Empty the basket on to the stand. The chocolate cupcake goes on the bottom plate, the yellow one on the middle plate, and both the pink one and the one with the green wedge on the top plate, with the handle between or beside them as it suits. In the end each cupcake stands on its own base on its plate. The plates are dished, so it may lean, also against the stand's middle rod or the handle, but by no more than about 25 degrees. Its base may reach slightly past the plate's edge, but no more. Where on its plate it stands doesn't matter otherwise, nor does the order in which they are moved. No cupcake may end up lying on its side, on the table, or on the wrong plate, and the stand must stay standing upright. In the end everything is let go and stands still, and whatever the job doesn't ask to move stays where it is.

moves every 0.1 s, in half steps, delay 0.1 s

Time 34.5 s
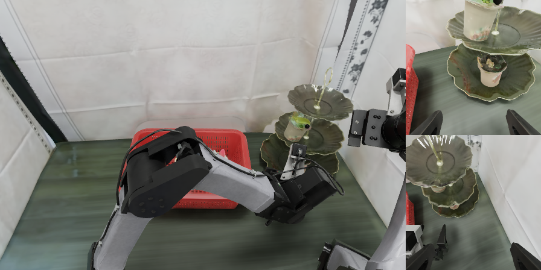C542 R590593357520571568596500471092 L558641374525541588596503472075

L395442479502480504500
L393444481502480506500
L393444481502480506500
L393446483504480506500
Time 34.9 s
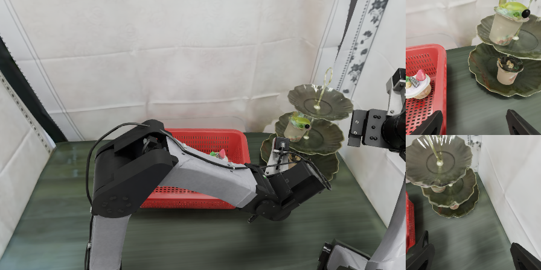C542 R590593357520571568596500471092 L545634372518542589598503479075

L391448485504480506500
L389450487503480508500
L388450489503478508500
L386450489503478508500
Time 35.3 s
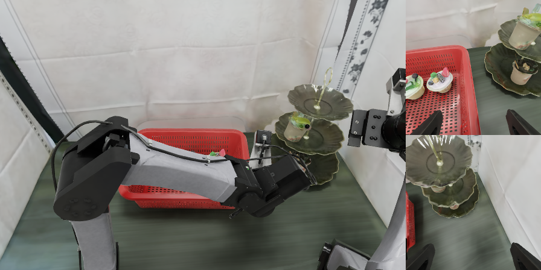C542 R590593357520571568596500471092 L533628370513544589599503485075

R502502502502512498491 L385454488503480510500
R504506502502526498491 L380454490503480510500
R488512507504530496495 L378454494503478510500
R479518513508536497500 L378454496503478510500
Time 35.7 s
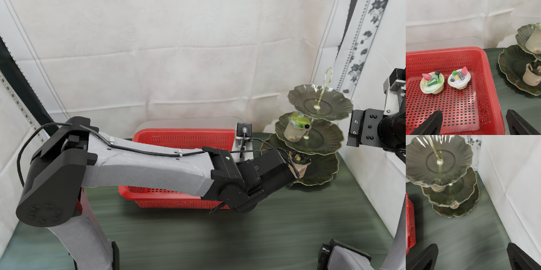C542 R588594357521572566595500470084 L521622368507545589600503491075

R467522518510534495500 L378454494503478512500
R465520522514534495500 L376456492503478512500
R464520526514532495500 L376456492503480512500
R464524528512532495500 L376456492503480512500
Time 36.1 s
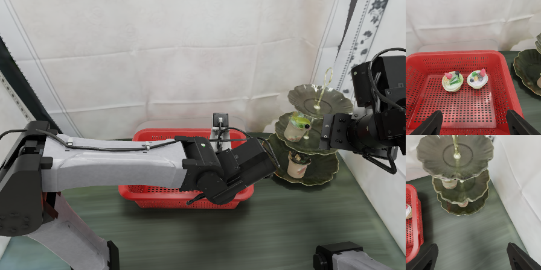C542 R577598360522571567596499470084 L508615368501546589600503498075

R460528527508530495500 L378458492501480512500
R454530525507526492500 L380460490501480512500
R455532521507524490500 L382460490501480512500
R453530519509520491500 L385456488501482510500
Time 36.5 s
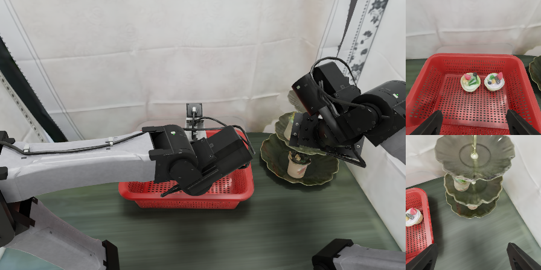C542 R565601365524569568594500466084 L494610368494547588600503506075

R451530519509518491500 L386454489499482510500
R451530519509516491500 L390452489499484508500
R449528519509516489500 L395452487498486506500
R445524520509514491500 L399452485498488506500
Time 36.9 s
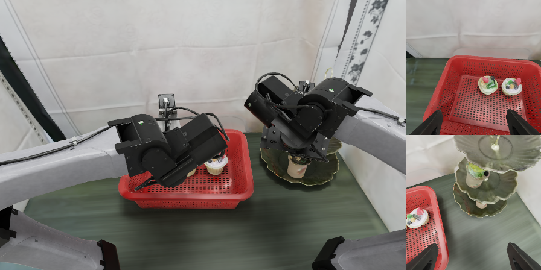C542 R552607369529569567593497463084 L480605368486547587599503515075

R440518524511512491500 L403454484496490506500
R438510526512512493500 L405456484494492506500
R436508526514510495500 L407458484494494506500
R436510526512510493500 L411460484494496506500
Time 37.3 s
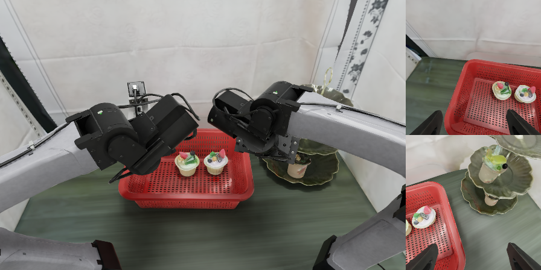C542 R540613373533568565592494460084 L467598368480548585597501522075

R436512526512508493500 L417460483492498505500
R434512528512508493500 L423460485492500503500
R434514526510508493500 L429458485494502502500
R432514526510506493500 L433458488496504500500
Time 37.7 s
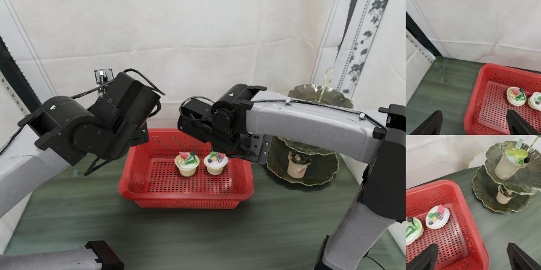C542 R527617378535567565590494457084 L453593367474551582596502530075

R432518524511506491500 L439454490498508496500
R434520522509506489500 L444450492500510496500
R436522522509506489500 L450446493504512496500
R441524520507506486500 L458446497506514496500
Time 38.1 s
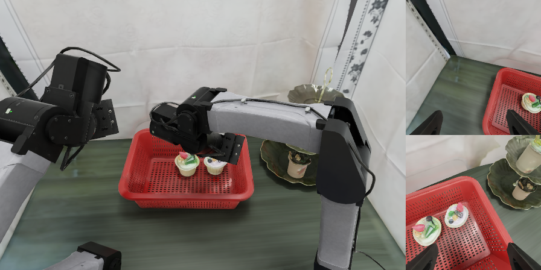C542 R513622383535566566589497455084 L438588366467554578593501538075

R447524519505504486500 L460448495506512496500
R447526519505504484500 L462448498508510499500
R449532519505504484500 L470454502506510500500
R449538521505504482500 L474460504506508500500
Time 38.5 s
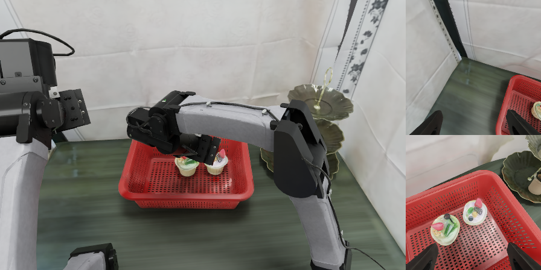C542 R500627388536566566588500452084 L426582364462554575590500544075

R457544519503502482500 L482462505506508500500
R463544520503502484500 L484462501508506501500
R475544518503502484500 L490464499508506501500
R479542519505500486500 L492466497508506503500
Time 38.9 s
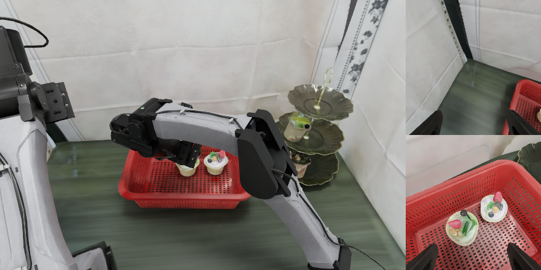C542 R490634393537566566587501451084 L419580365461555574588500547075

R491542515503500486500 L498470498508506503500
R497540516503500488500 L500472496506506502500
R499534518505500490500 L500472496506506502500
R499532516505500492500 L500472496506504500500
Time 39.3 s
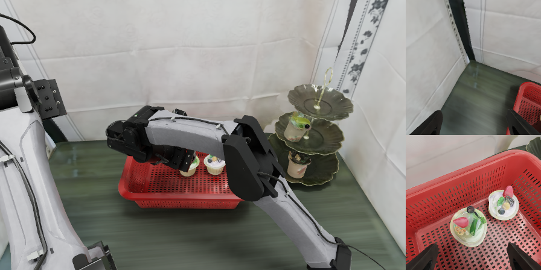C542 R486641395537566565587500450084 L416578364460555573588500548075

R505532516505500492500 L502478496506504500500
R509534515503500490500 L506480494504504500500
R513536511501500488500 L504480494
R516536507499498486500 L502478494504502500500
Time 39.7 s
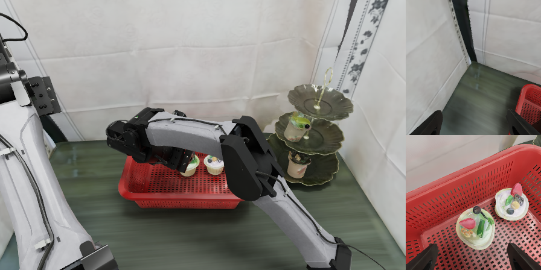C542 R485642397535566567586505449084 L413577365459554573587500549075

R516538505499498486500 L507480492
R516538503497498486500 L512484493
R516534503497498486500 L515486491504504500500
R516534503497498486500 L515486491504504500500
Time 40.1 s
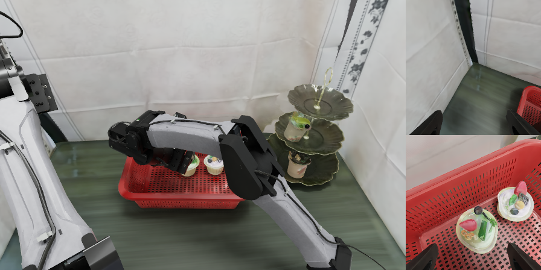C542 R485645398535566567586506449084 L412576365458554573587500550075

R518534501497498486500 L515486491504504500500
R516530499497498484500 L515486491504504500500
R516526497497498484500 L514488493
R516522497497498486500 L510494495
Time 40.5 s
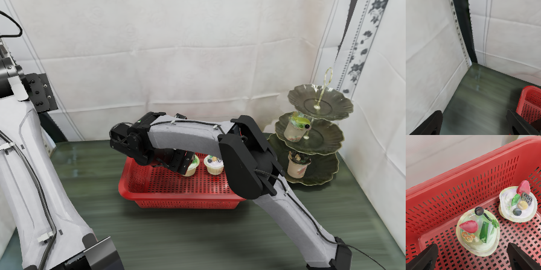C542 R485646399535566567586506449084 L413575365459554574587500549075

R516522495497498486500 L506498496
R516522495497498484500 L506498498
R514518497497498486500 L504496498
R512512499499498488500 L502496498
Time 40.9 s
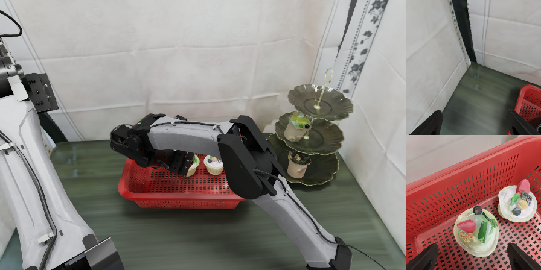C542 R485648399536566566586504449084 L413575364460554574588500548075

R510506499499498490500 L500496498
R508502499501500492500
R506498500
R506498498
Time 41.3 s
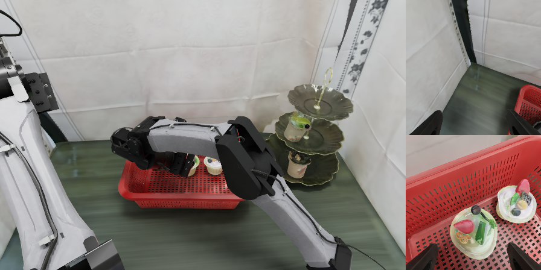C542 R486649399538565566587501450084 L414575364460554574588500548075

R504494498
R502494498
R500494500
R500494500
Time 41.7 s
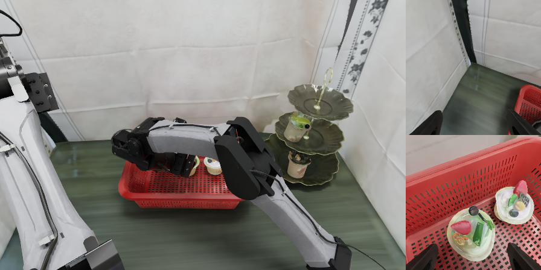C542 R487650398539564566587499450084 L414575364460554574588500548075

R498494500
R496496502
R496496502
R496496502
R496496502
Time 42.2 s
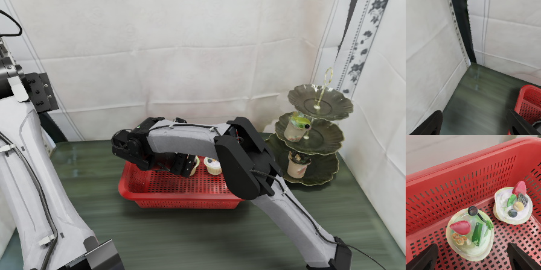C542 R487650398539564566587498450084 L414575364460554574588500548075

hold
hold
hold
hold
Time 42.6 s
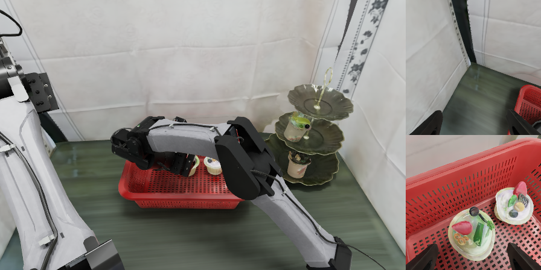C542 R487649399539564566587499450084 L414575364460554574588500548075

hold
R498510506500498504500
R495520516502498506500
R499532520
R505540522
R505540520
R503536518500498502500
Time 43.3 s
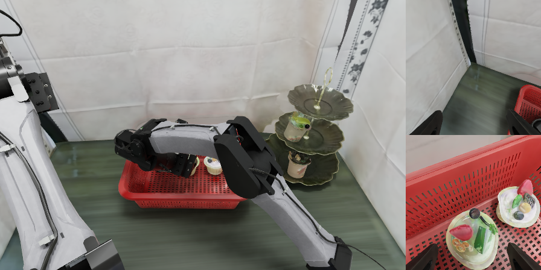C542 R488653401539564566586500449084 L414575364460554574588500548075

R499530516
R499532514
R503536510
R503536510
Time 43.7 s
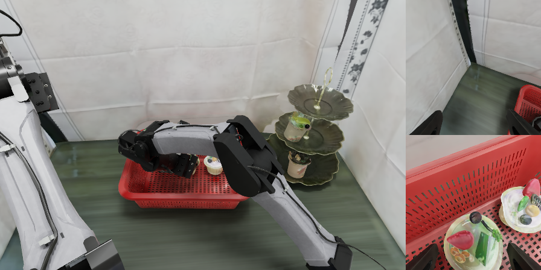C542 R489655403538564567586502449084 L414575364460554574588500548075

R503532508
R501530508
R501530508
R501528508498496498500
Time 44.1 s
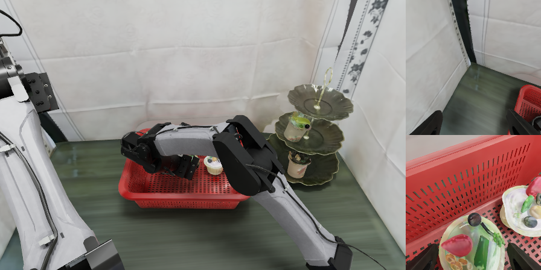C542 R489657403538564567586501449084 L414575364460554574588500548075

R502530506
R506532506
R506530504
R504526504
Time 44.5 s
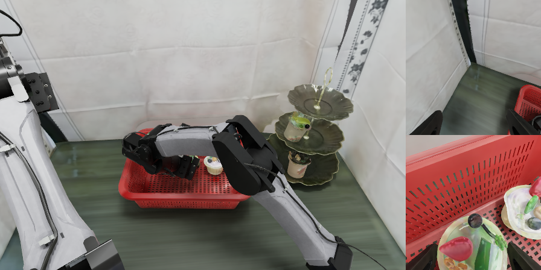C542 R490659404538564567586501449084 L414575364460554574588500548075

R500520504
R500520504
R500520502
R500520502
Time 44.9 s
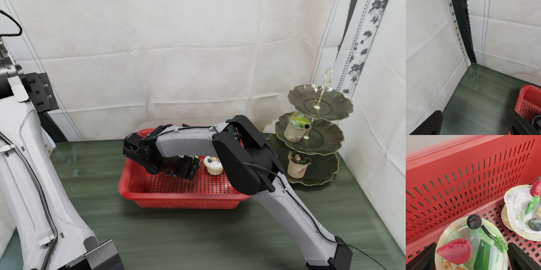C542 R490659404538564567586501449084 L414575364460554574588500548075

R502518502
R500512502
R500506502
hold
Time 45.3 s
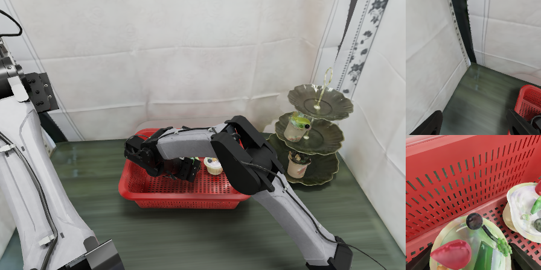C542 R490662405538564567587500450084 L414575364460554574588500548075

hold
hold
hold
R500498498498500500460
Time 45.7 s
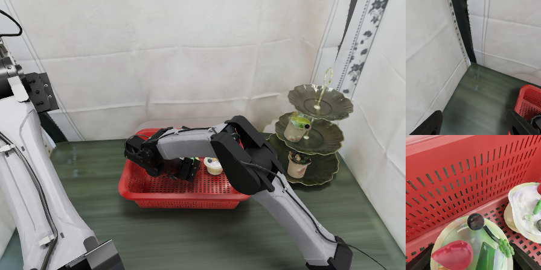C542 R490662405538564567587500451084 L414575364460554574588500548075

R500498498498500500460
R500498498498500500460
R500498498498500500460
R500498498498500500460
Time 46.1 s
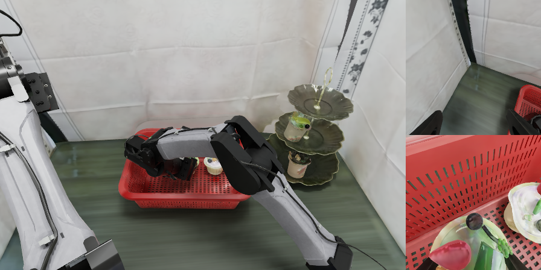C542 R490662405538564567587500451060 L414575364460554574588500548075

R500498498498500500460
R508474495496502496490
R517450489493502491490
R525412492495504492490
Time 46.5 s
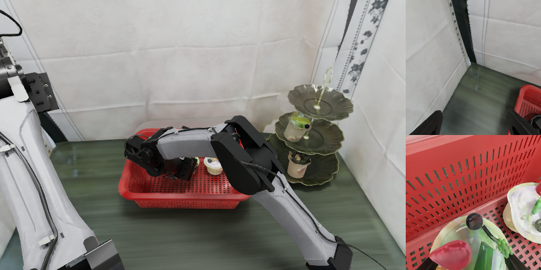C542 R491661404539564566587499451060 L414575364460554574588500548075

R532382494498508494490
R546360499502512496490
R558342500508516499490
R548368497508512501490
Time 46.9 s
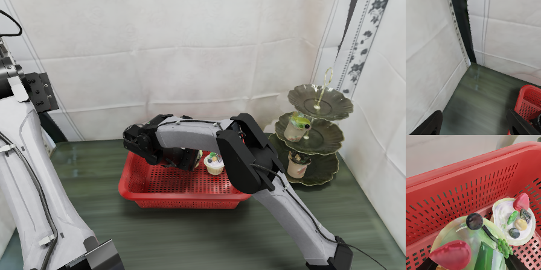C542 R494651405544565563585492449060 L414575364460554574588500548075

R558364498512514501490
R566360498516514501490
R576354503518514501490
R584348507522514503490
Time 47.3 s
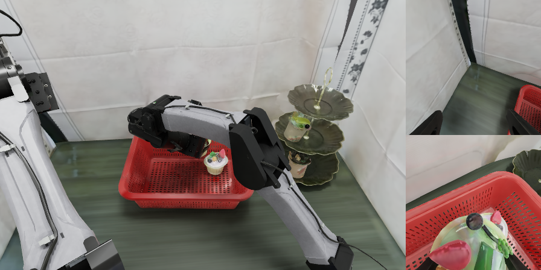C542 R501639405548564560582491444060 L414575364460554574588500548075

R564374506522510503490
R562384502522508503490
R564392500520506499490
R576392497518506497490
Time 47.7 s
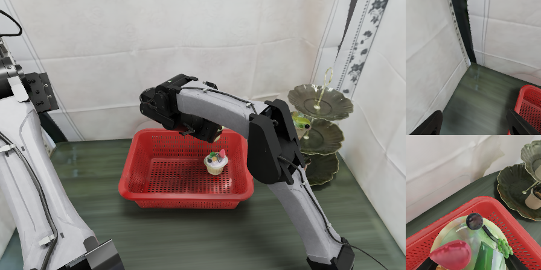C542 R510626407550562561579495439060 L414575364460554574588500548075

R588392498516506495490
R592396496516506493490
R591400494514506493490
R587404494515506491490
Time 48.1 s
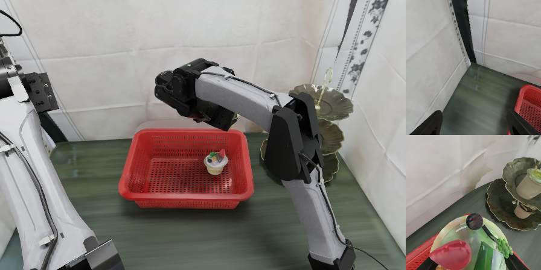C542 R521615408553559561577498436060 L414575364460554574588500548075

R585408493515504491490
R589410492513506491490
R589410492513506491490
R589410492514508493490
